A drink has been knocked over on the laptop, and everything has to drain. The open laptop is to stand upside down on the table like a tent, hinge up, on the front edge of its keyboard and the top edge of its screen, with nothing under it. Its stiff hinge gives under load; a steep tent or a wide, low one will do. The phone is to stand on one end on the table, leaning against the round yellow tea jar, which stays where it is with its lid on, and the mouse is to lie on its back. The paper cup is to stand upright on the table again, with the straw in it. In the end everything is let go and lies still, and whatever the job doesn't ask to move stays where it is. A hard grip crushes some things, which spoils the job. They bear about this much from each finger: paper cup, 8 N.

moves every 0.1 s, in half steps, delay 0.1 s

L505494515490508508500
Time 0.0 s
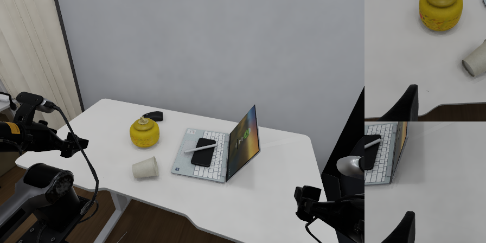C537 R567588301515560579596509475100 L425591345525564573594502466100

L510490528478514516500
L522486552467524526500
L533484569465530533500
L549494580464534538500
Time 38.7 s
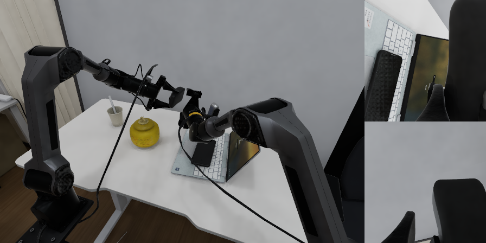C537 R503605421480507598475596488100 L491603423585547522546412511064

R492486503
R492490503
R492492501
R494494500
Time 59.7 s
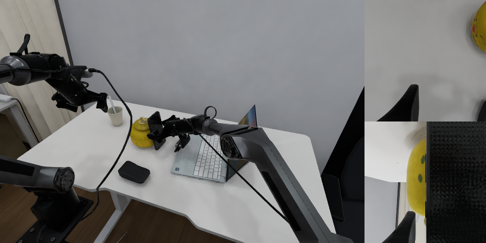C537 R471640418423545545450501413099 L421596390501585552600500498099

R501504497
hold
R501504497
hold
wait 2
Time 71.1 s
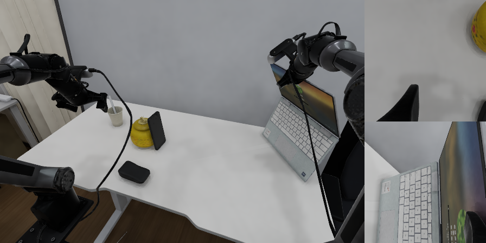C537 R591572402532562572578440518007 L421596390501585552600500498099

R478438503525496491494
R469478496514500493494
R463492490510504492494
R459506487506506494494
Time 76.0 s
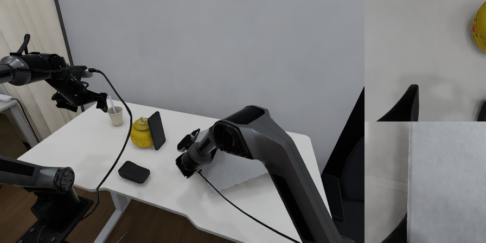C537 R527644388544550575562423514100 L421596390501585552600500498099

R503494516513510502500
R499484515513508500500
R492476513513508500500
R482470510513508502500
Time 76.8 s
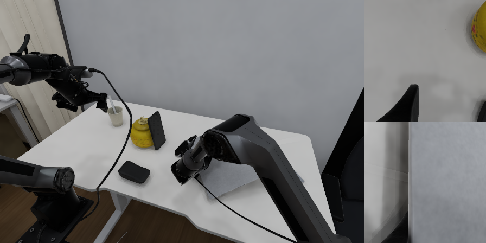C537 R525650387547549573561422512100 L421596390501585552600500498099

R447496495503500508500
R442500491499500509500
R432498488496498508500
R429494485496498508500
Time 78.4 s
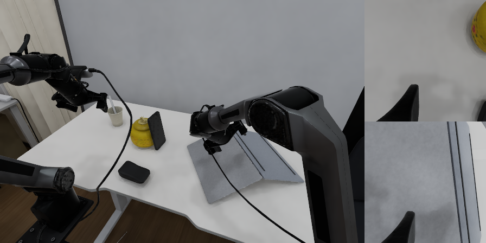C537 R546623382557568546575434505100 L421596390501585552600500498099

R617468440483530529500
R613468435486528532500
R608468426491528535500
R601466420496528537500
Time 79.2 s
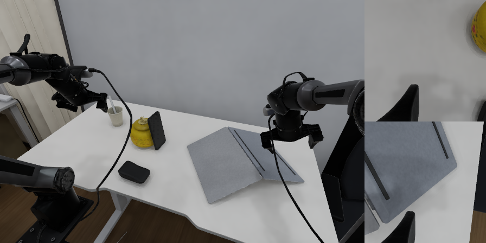C537 R584610358540589521591464478100 L421596390501585552600500498099

R556448400536528536500
R550442400545528531500
R535442413550526521500
R528444429551522512500
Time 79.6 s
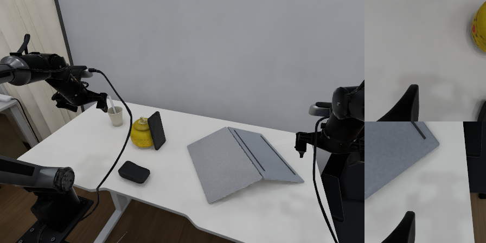C537 R595601339528591531589488456100 L421596390501585552600500498099

R515462463535512505500
R505478490520504502500
R500490506510500499500
R501494508506500498500
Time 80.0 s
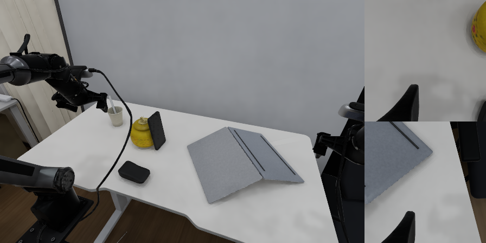C537 R598596332527586543585499448100 L421596390501585552600500498099

R503494508506500498500
R503494508506500498500
R502494506
R499496504
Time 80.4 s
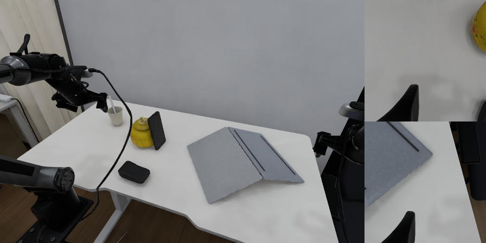C537 R598595332528585544585499448100 L421596390501585552600500498099

hold
hold
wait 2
L527510510496506499494
L554520521492512496494
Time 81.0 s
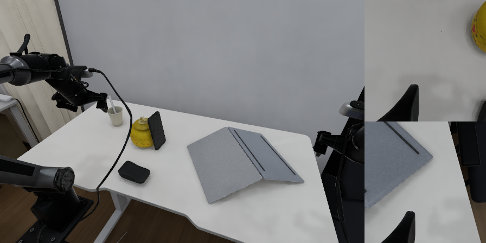C537 R598595332528585545585499448100 L421596390501585552600500498098

L584528534490522495488
L602530543489528493488
L612532548488534491488
L616534548486536490488
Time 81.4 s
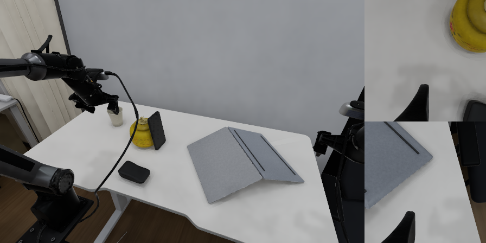C537 R598595332528585545585499448100 L433601394509588546599498486082

L620536547483538489488
L620540545483540487488
L603542540485536488488
L588546533486534490488
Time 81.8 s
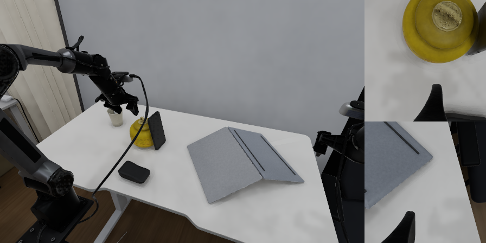C537 R598595332528585545585499448100 L450608402522591534594490467064

L555530519491522493488
L530514508496512495488
L516504503499506496492
L511500500
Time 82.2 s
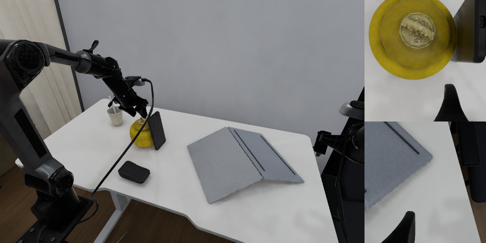C537 R598595332528585545585499448100 L458612405528592527589485458046

L511500500
L509500501
L506502500
L506502498
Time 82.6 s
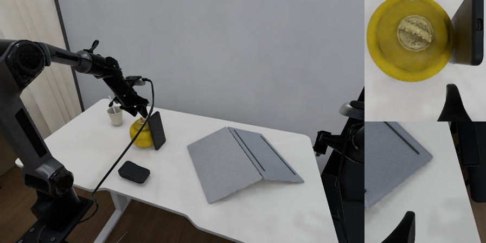C537 R598595332528585545585499448100 L459612406529592527589484457044

L504500499
hold
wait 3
L515520512500502500494
L529538524500504500494
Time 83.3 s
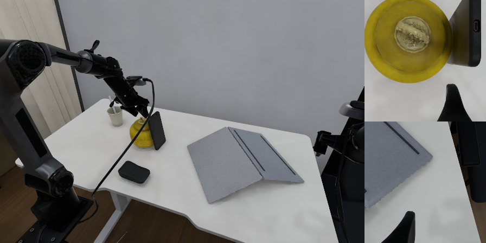C537 R598595332528585545585499448100 L459613406530592526589484456043

L537556534
L538564537
L528552531
L518536521
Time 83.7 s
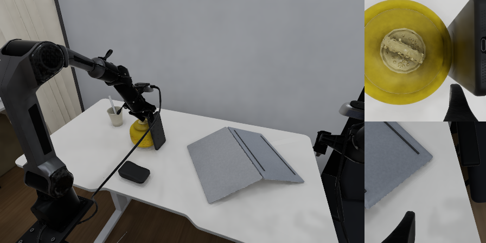C537 R598595332528585545585499448100 L465622410530592524588483455039

L512522515
L508516512
L505508509
L502502506
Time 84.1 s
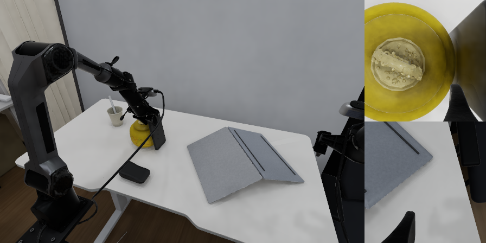C537 R598595332528585545585499448100 L467627411530592524588484455039

L499500504502500499494
L499498504502500499494
L499498504502500499488
L499498504502498499488
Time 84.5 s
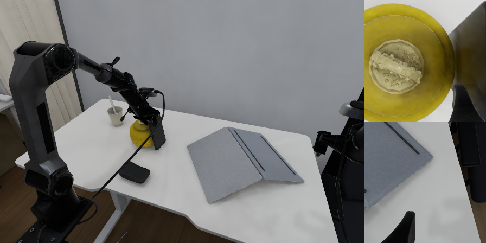C537 R598595332528585545585499448100 L467627412530592524588483455031

L499500504502498499488
L499500503502498499488
L498500501500500500489
L497500499500500500492
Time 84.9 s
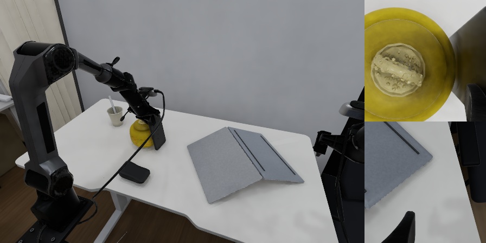C537 R598595332528585545585499448100 L467627412530592526588484455013

L499502498498500501495
L499500498498500501495
L499500498498500501495
L501492497500500500504
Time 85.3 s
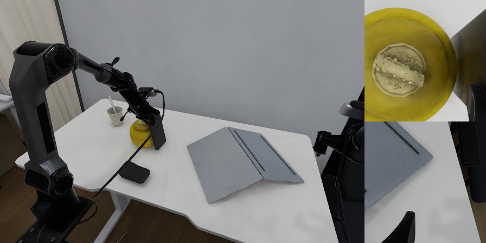C537 R598595332528585545585499448100 L467627413530592526588484455011

L501482497
L499478498495500493500
L497472499494502489500
L495478504493502486500
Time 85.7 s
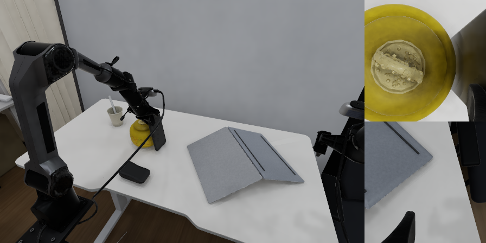C537 R598595332528585545585499448100 L467627412531592523588482456011

L495482510495500480500
L496490514499500484500
L498502513500500489500
L500506511502500493500
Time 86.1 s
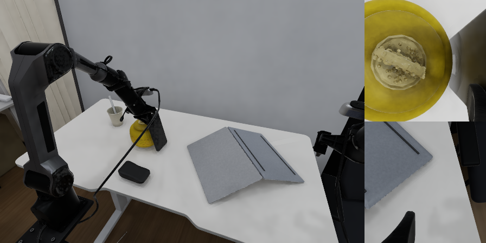C537 R598595332528585545585499448100 L466626412538590519586473456011

L499506509
L499502509
L498502507
L498502505
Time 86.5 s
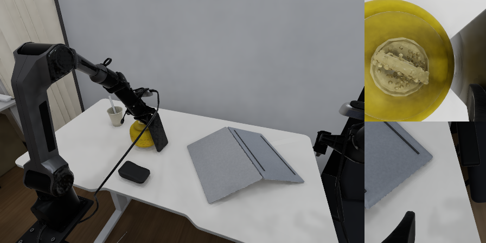C537 R598595332528585545585499448100 L466628412540590518585471456011

L498500505
L498500505502498499521
L498500505502498499521
L499500504502498499512
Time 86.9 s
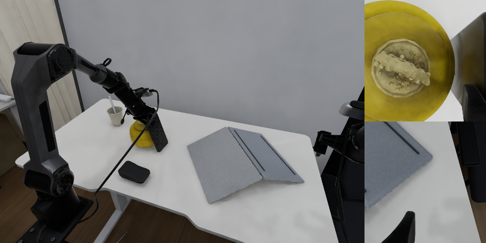C537 R598595332528585545585499448100 L466628413541589519585471456025

hold
hold
L499502496
L497502497
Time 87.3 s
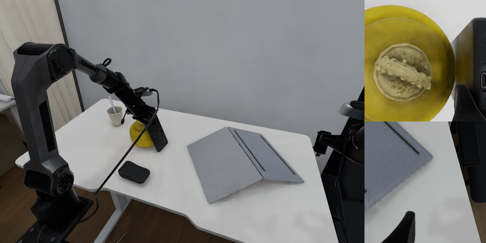C537 R598595332528585545585499448100 L466628413541589520585471456031

L499502496
L499502498
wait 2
L487476494
L476452487
L456432477500496506500
L439426470500492511500
L408446468503478527500
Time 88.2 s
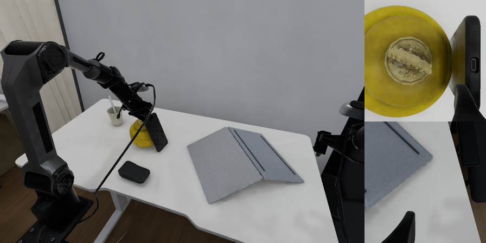C537 R598595332528585545585499448100 L462620412540589522586472457031

L384466466507464538500
L376478473517456543512
L376478484525454542512
L393466497537458534507
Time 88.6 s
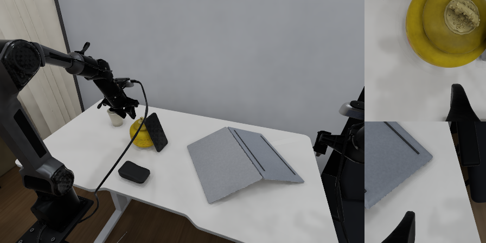C537 R598595332528585545585499448100 L444614406518594531596491474040

L408458503543462527500
L428450506550470516500
L445444506553476511500
L467442503554486502500
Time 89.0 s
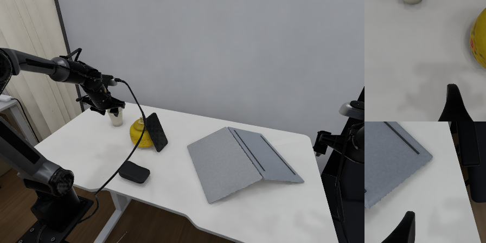C537 R598595332528585545585499448100 L429609405495585552599509495043

L482440502554492498500
L500444494550500491500
L512448487548504485500
L522456479539510484500
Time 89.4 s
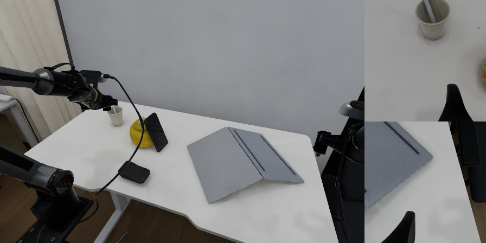C537 R598595332528585545585499448100 L425601404491568573600509504043

L526464478535512484500
L521476486522510490500
L515484495513506493500
L509488501506504498500
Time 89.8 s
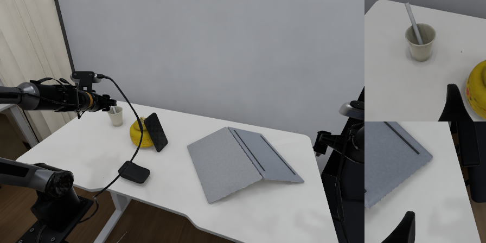C537 R598595332528585545585499448100 L427597401499555583600500501043

L506492500
L504492501
L504492501
L504494501
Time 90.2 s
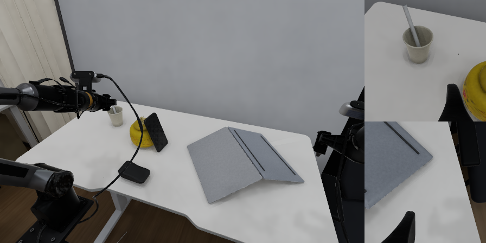C537 R598595332528585545585499448100 L428596401500554584600499500044

L503496501
hold
hold
hold
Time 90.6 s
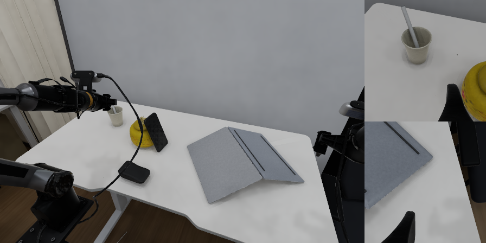C537 R598595332528585545585499448100 L428596401500554584600500500044

hold
hold
hold
hold
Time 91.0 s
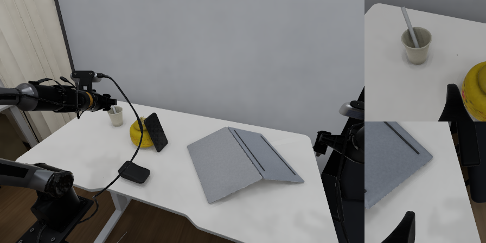C537 R598595332528585545585499448100 L428596401501554584600500500044

hold
hold
hold
hold
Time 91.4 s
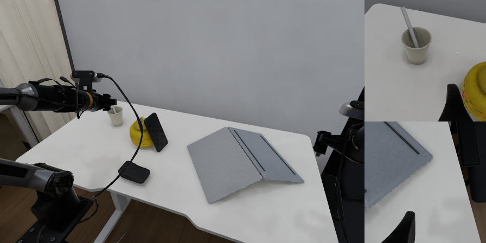C537 R598595332528585545585499448100 L428596401501554584600500499044

hold
